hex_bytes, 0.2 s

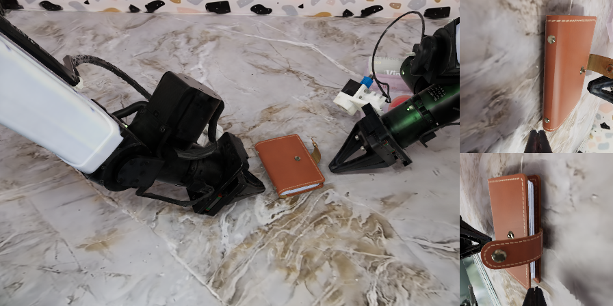R 161 486 412, -76 63 -13, 61 77 19, 0. L 35 491 375, 72 66 23, 62 -75 22, 0. Camera 517, -1 74 67, 100 1 0

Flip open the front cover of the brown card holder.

800800800800800800FFF7F78058007FD7F27F3FFF
